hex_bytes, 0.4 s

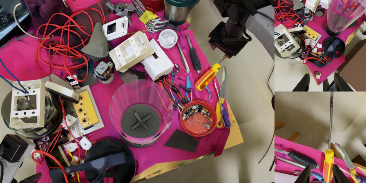R 277 781 399, 3 100 1, 73 -1 -68, 40. L -215 531 11, 31 83 46, 84 -2 -54, 44. Camera 863, 0 95 31, 100 0 0

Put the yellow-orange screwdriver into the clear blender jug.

7FD7FB8098027F48099317FF80880080080080082E
